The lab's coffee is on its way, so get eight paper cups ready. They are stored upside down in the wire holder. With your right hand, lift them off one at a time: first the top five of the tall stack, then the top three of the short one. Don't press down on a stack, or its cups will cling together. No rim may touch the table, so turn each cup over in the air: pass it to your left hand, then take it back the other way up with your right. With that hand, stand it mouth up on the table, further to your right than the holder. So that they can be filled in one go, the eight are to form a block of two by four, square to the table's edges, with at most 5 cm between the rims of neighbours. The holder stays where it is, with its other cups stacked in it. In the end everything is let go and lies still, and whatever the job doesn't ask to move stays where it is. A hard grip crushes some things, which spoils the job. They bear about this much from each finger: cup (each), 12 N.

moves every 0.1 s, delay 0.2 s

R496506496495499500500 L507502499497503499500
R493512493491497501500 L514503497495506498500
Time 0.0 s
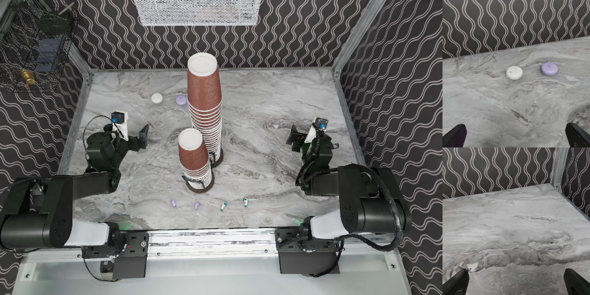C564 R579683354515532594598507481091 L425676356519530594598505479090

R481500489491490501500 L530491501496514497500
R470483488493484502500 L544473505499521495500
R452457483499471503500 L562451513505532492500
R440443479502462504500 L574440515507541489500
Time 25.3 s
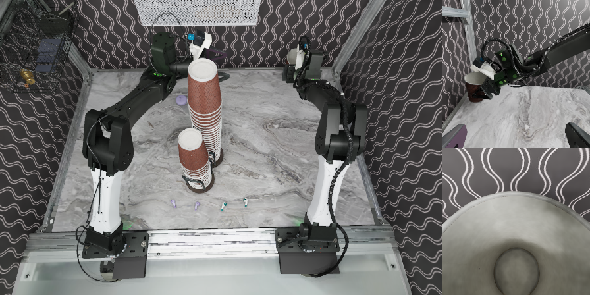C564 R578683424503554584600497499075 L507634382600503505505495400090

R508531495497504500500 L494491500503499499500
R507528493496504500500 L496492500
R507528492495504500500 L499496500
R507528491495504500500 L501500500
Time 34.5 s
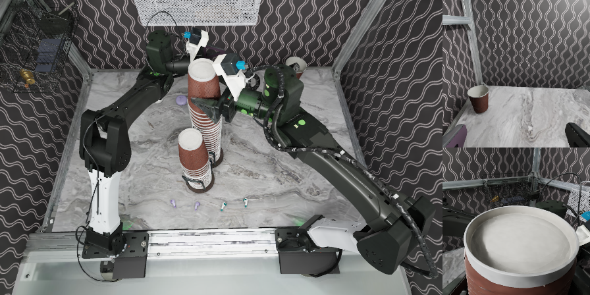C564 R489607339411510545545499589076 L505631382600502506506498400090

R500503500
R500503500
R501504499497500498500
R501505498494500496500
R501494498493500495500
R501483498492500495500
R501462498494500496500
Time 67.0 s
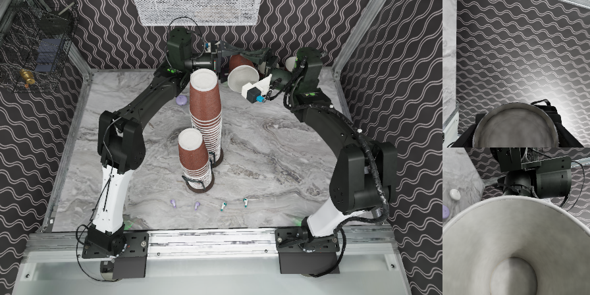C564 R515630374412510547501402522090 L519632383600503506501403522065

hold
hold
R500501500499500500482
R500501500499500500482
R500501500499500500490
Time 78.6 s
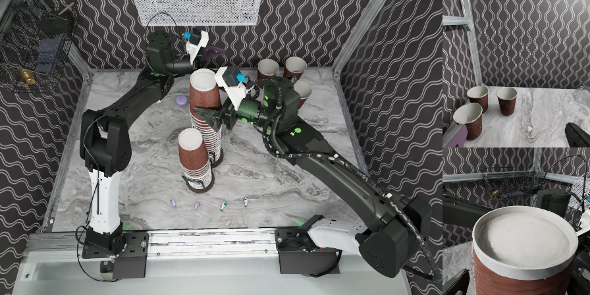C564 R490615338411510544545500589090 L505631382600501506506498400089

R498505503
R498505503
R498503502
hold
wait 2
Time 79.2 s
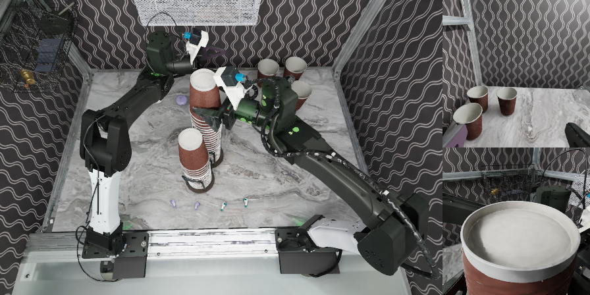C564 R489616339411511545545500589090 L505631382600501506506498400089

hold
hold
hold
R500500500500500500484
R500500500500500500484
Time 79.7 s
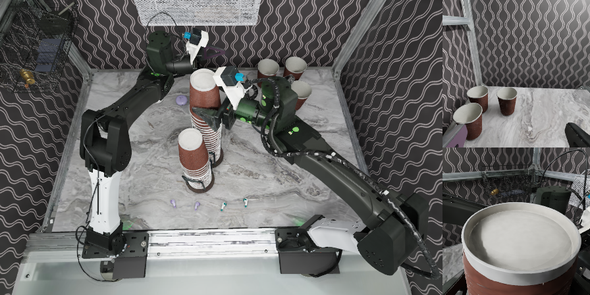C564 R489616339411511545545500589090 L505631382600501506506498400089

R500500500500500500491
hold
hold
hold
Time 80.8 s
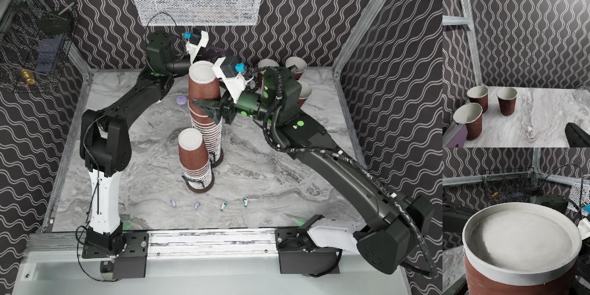C564 R489605339411511545545501589076 L505631382600501506506498400089

R499464492494495495500
R510478500494492496500
R520483509495489496500
R539494529500489497500
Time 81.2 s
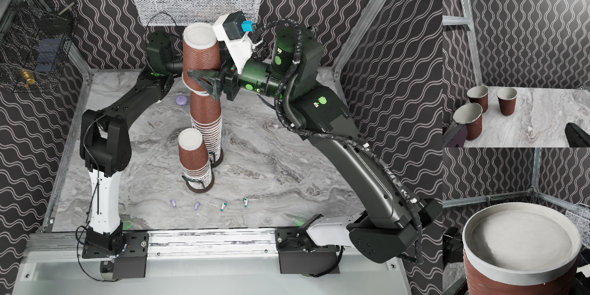C564 R489583338410507542542499591076 L505631382600501506506498400089

R552501542505489499500
R552529545505489498500
R547547545506488498500
R538565539505487498500
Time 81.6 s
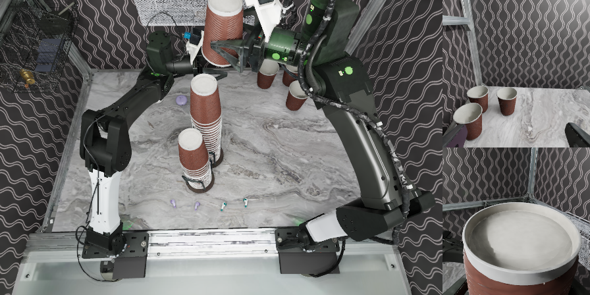C564 R505579353409506541540496591076 L505631382600501506506498400089

R534576538504487498500
R527584536503489498500
R523586533504490498500
R515588530503492499500
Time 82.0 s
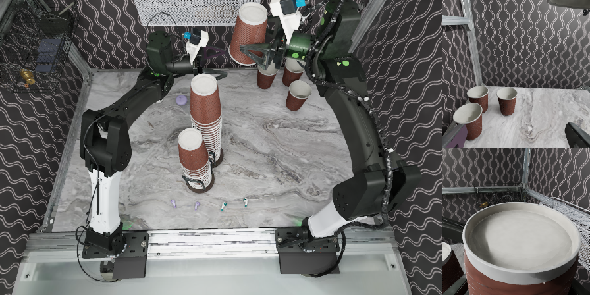C564 R518601369406507534534494594076 L505631382600501506506498400089

R511588529502494499500
R503580524499496500500
R498571520497499500500
R494552509495498500500 L507503503498499501500
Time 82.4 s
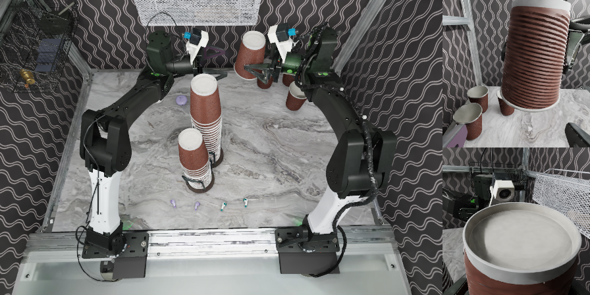C564 R520629381405508530530495595076 L505631382600501506506498400089

R492538502494498500500 L513506506497497503500
R494525498494498500500 L529507506496497504500
R496519495494499500500 L543512505496498505500
R499518496493499500500 L548513501496500504500
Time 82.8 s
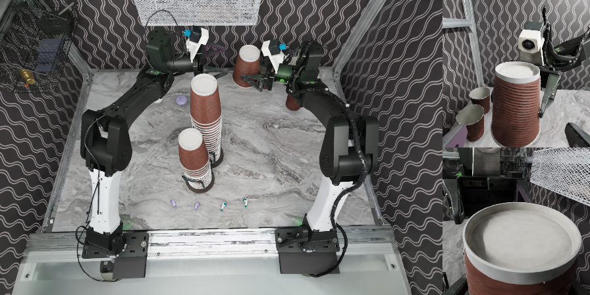C564 R519639384405508529529495596076 L506629384600501508508499400089

R501519496492500500500 L547514496496501503500
R501519496492500500500 L533512496497501502500
R501519496492500499500 L522507496500501501500
R501516497493500499500 L512505498
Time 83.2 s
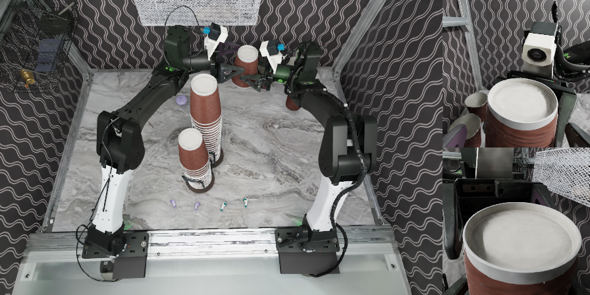C564 R519639384404508529528496596076 L521630383600503506506499400089

R501511498495500499500 L507505499
R501509499497500500500 L507506498
R501507499 L507508498
R501503500 L506508498
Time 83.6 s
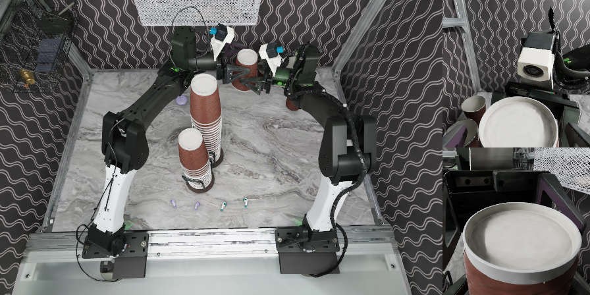C564 R519643383405509528528500596076 L522629383600502506506500400089

L504507500
R501497501 L503505500
R500497500 L503502499
R500497500 L502500498
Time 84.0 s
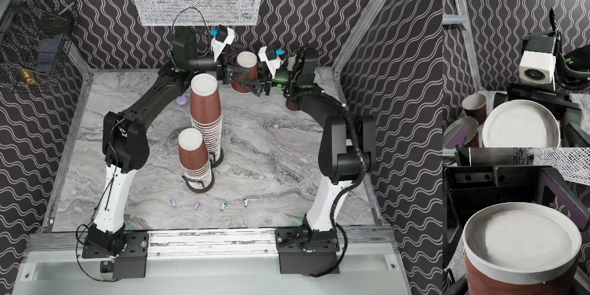C564 R519644383405510528528502596076 L522631384600504507507499400089

R500497500 L502498498
R500497500 L501498498
R500497500
R500497500
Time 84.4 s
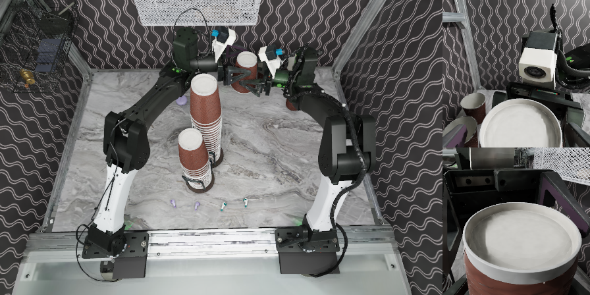C564 R519644383405510528528502596076 L523632384600504506506499400089

R500498500
hold
hold
L499499500500501500473
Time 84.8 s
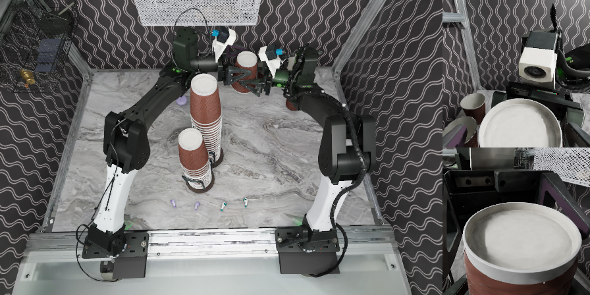C564 R519644383405510528528501596076 L523632384600504506506499400089

L499499500500501500473
L499499500500500500486
L499499502
hold
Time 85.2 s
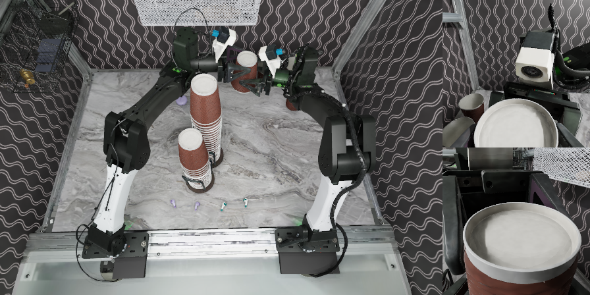C564 R519644383405510528529501596076 L523632383600504505505499400066

hold
R500500497499498500514
R500501496499497500514
R507501491499496499509
R514503488499496499500
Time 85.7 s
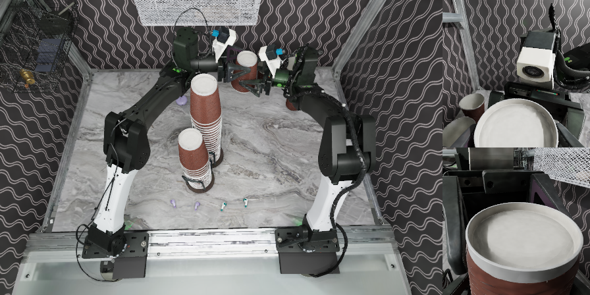C564 R519644383404509527528501596089 L523632383600504506506499400066

R528500486505498497500 L492498497497502499500
R541496483511499495500 L483496495495502498500
R541490486528502487500 L484497496476501498500
R533484489543503480500 L483495497459500497500
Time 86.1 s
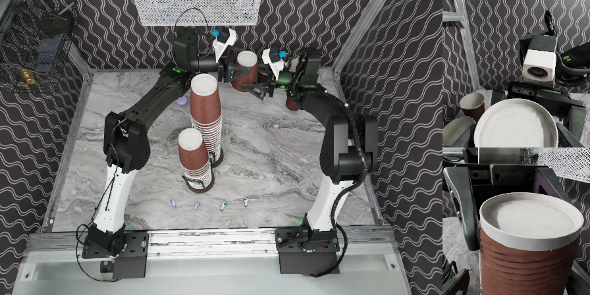C564 R525646381404511526526498596090 L523633383600504506506496400066

R521476491557502475500 L486483497444499496500
R517473494565503472500 L490481495435499495500
R513472495567504471500 L492480493429499495500
R512472495566505470500 L493480493426499494500
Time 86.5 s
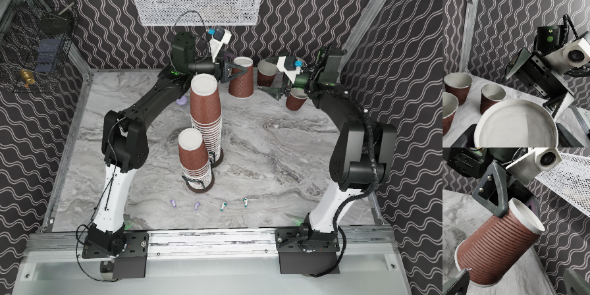C564 R534639380407513535524449582090 L520637385600505507508450414066

R508473496559505474500 L493480493425499494500
R503473496551505477500 L493480493425499494500
R497482494534503485500 L493480493433499495500
R492491492520501491500 L493480493441499495500
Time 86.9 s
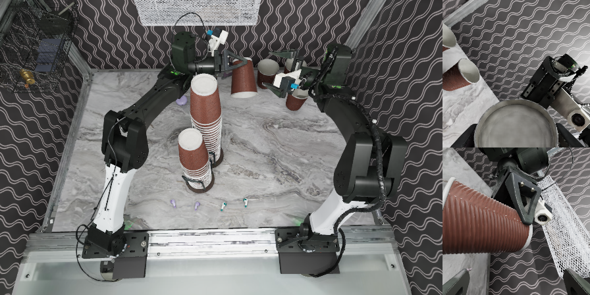C564 R536632378411511544508408539090 L520637384600504507506405470066

R494495494510501495500 L493480493460500496500
R495497496505501497500 L493480493476500497500
R493494500504504498500 L493480493489501497500
R489492504504507498500 L493480493495501498500
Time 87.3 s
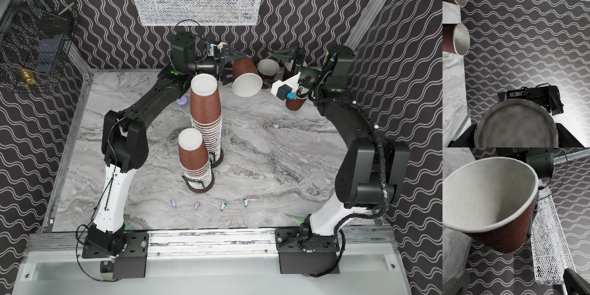C564 R535631377411510545502403525090 L520637384600504507503402518066

R474492502504506499500 L493481493
R463491500503506500500 L493480493
R461492496501504500500 L493482494
R466492495501503500500 L495488496
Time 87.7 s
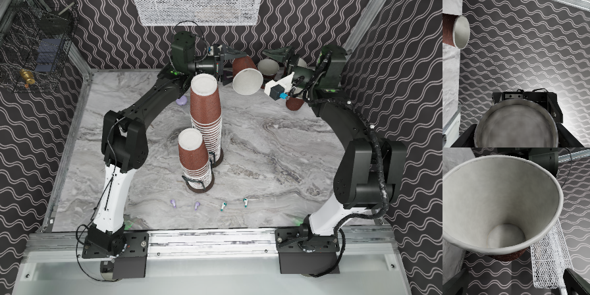C564 R527631377412510547501403523090 L520635383600504507502403524066

R478492495501502500500 L497497499
R485493494501501500500 L500504501
R491494495 L502505501
R495494496 L502504501
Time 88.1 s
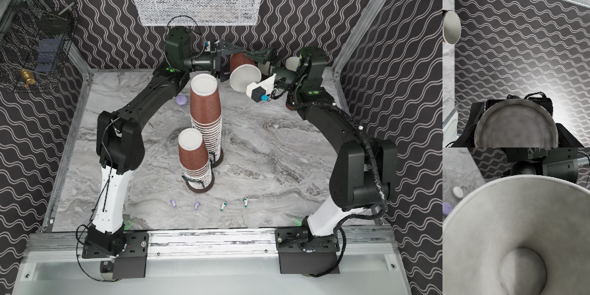C564 R517631376412511546500403523090 L518631382600502506501403523066

R498494496 L502504501
R498494496 L502504501
R498494496 L502504501
R499494496 L502504501
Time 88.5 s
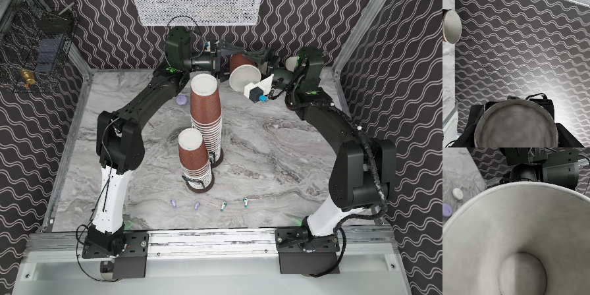C564 R517631375412511546500403522090 L518631382600502506501403523066

R499495497 L501504502
R499497498 L501504501
L502504501
R502504502 L501504501
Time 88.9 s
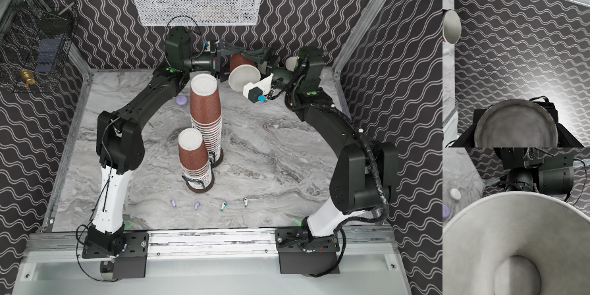C564 R516629374412510546500402521090 L518630382600502506501403522066

R501504501 L501504501
R501504501 L501504501
R501503501 L501504501
R501502501 L501504501
R501502501 L501504501
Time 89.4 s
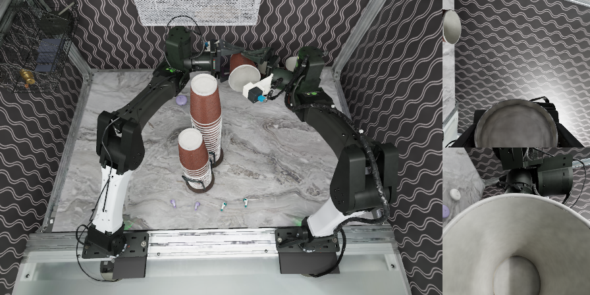C564 R516629374412510547500402522090 L518630382600502506501402522066

R501501501 L501504501
R501501501 L501504501
L500503501
L500503501
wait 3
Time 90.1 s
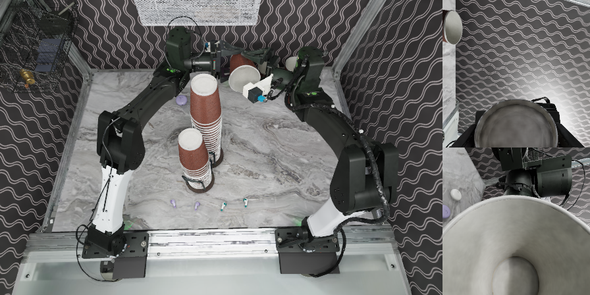C564 R516629374412510547500402522090 L518631382600503506501403522066

R500501501500500500483
R500501501500500500483
R500501501500500500490
hold
hold
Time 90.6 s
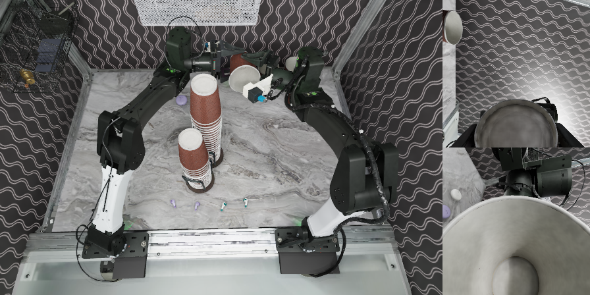C564 R516629374412511547500403522075 L518631382600502506501403522066

hold
L500499499501501500525
L499498498502502499525
R506497500500499501500 L492497496504502499514
R512494500500498503500 L484496495506503499500
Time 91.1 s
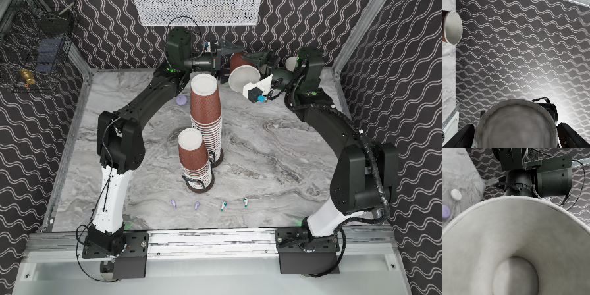C564 R516629374412511547500403522075 L518631382600502506501402522089

R533494507496507508500 L473496495515502500500
R552495516492517513500 L462487496524501499500
R562503525487529521500 L465481497540500500500
R560509527482537527500 L474472497555500499500
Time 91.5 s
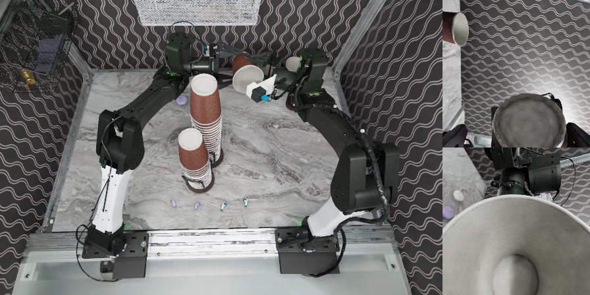C564 R523632376414510551506405529075 L514638382600504505503401517089

R545519523477539531500 L487466492565501499500
R538522522476541532500 L493466488568503500500
R533526520474542532500 L494468487569503500500
R528533518472542531500 L493470488569503500500
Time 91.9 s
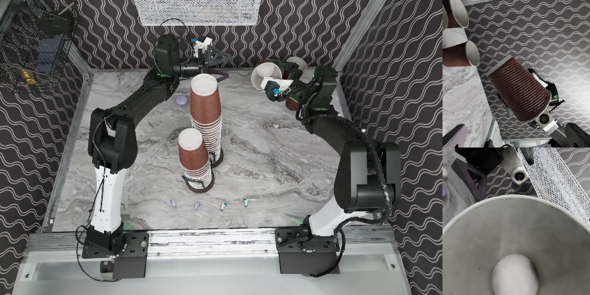C564 R539645384437512577541421546075 L508639385600504507506405469089

R525538516472542530500 L492471488569503500500
R525544514471543530500 L492471489569502501500
R524553512469543529500 L491470489565502500500
R523557510468543528500 L490470490561502500500
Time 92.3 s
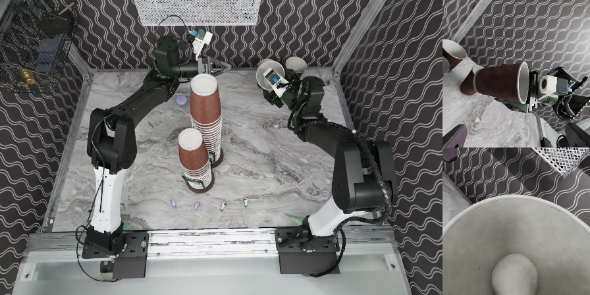C564 R545656388465524591577451542075 L508639384600503506507439421089

R521550514473541528500 L490471491551502500500
R518540519478540527500 L490472492542501500500
R513533523489529522500 L490473493528501499500
R507531523497519516500 L491473493518500499500
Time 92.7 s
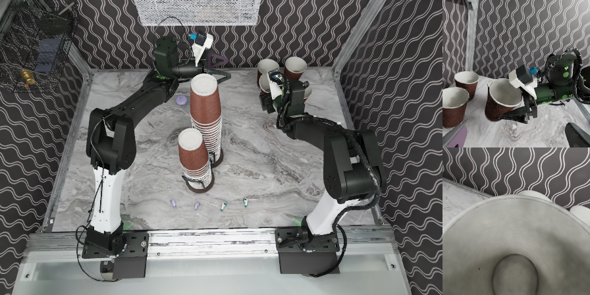C564 R549676391491549587597484519075 L508638383600503506506482402089

R502529516502509509500 L491473493512500499500
R499521513505503504500 L491474493508500499500
R498508510506501501500 L491474493506500498500
R499505506504500500500 L492474493505500498500
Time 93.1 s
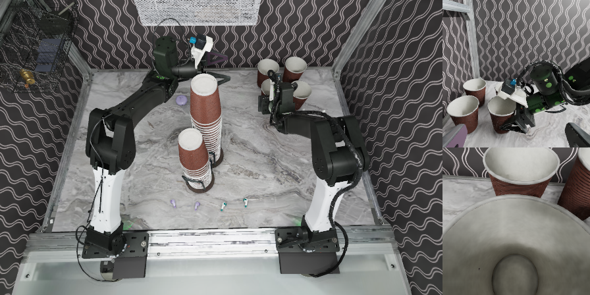C564 R551692394498558582600496505075 L508638383600503506506494400089

R499501503504500500500 L493477494504501498500
R499500503503500500500 L496483496503501499500
R499499502 L499494498
R499499502
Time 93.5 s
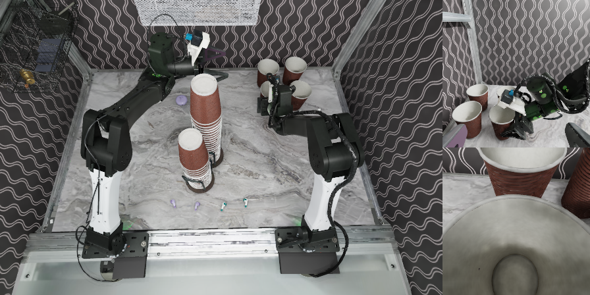C564 R551693395498556583600497505075 L505631382600501506506499400089

R499499502503500500515 L501502501
R499499502503500500515 L501502501
R499499502502500500510 L501502501
R499497502 L501502501
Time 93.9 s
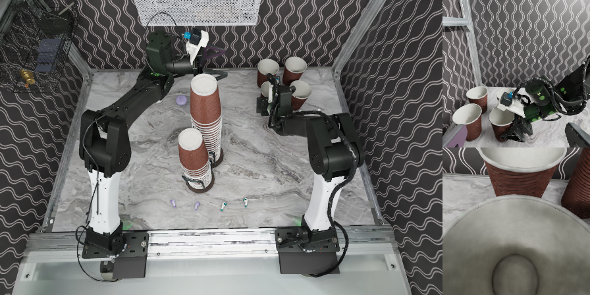C564 R551694395497556583600497505089 L505631381600501505505499400089

R499497502 L501502501
R499497502 L501501501
R499498501
L501501501
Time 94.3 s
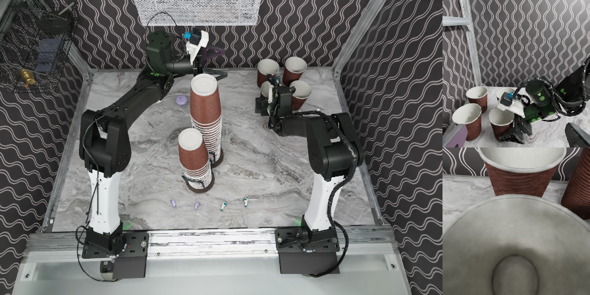C564 R551693395497555584600497505089 L505631381600501505505498400089

L501502501
L501503501
L501503501
L501503501
L500503501
L500503501
L501503501
L501503501
L500503501
L500503501
L500503501
R501498494499501499500 L500502501
R503497487497501499500 L500502501
R502488472495500499500 L500502501
R503478457494500499500 L501502501
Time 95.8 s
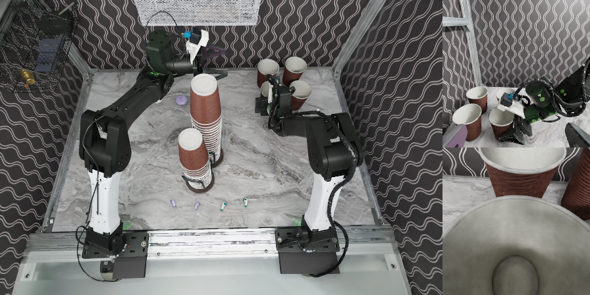C564 R551693395498555584600496505089 L505630381600501505505498400089

R494455443497494501500 L500502500
R485441437500489503500
R475435431503479506500
R468437428505470508500
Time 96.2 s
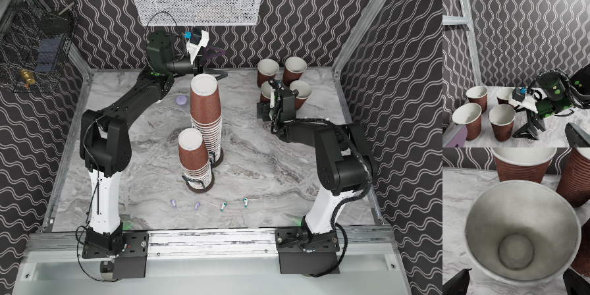C564 R550682381496557582600496508090 L505631382600501505505498400089

R464442425507462510500
R461445423508458512500
R458445425510455513500
R459443427511454513500
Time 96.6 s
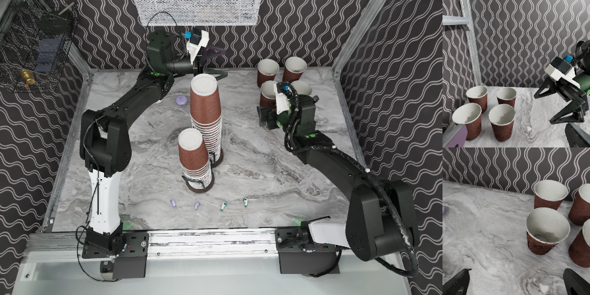C564 R541657360465543583593503537090 L505631382600501505505498400089

R455443432512455513500
R453442436512457512500
R450441448512464511500
R449436458513472509500
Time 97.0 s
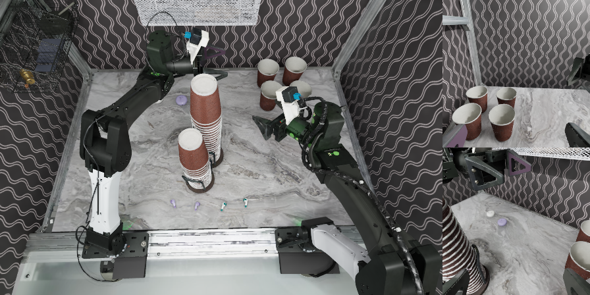C564 R530637342430524567570506571090 L505631382600501505505498400089

R447445471511480507500
R451455482508487505500
R464476492504492503500
R474492499500495501500
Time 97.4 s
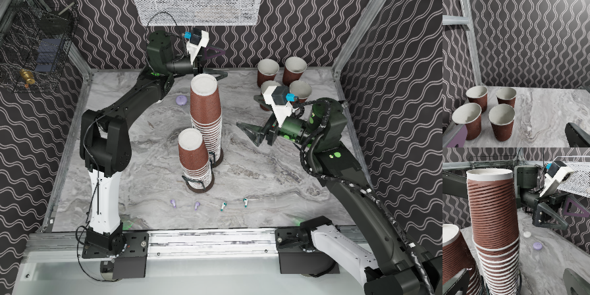C564 R512620331413511548548500587090 L505631382600501505505498400089

R489499501
R496496501
R500492500
R501491499
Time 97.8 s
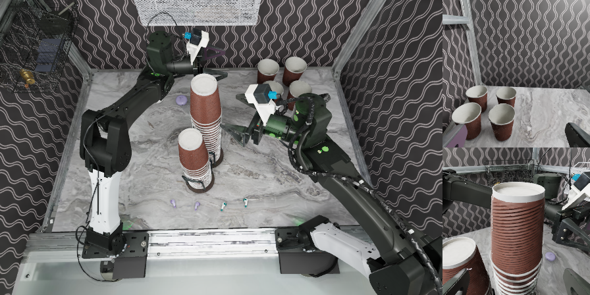C564 R506621331411512544544501590090 L505632382600501505505498400089

R501491499
R500491499
R500492499
R500494499
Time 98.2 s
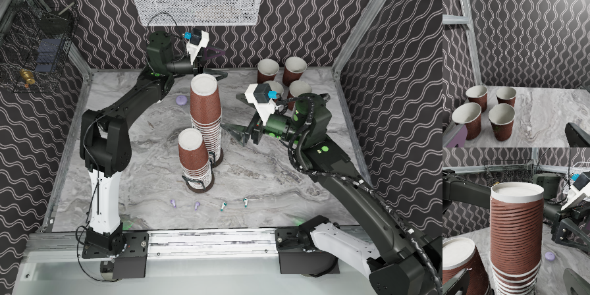C564 R506620331411512544545501589090 L505632382600501505505498400089

R500496498
R501498498
R501498499
R501498499
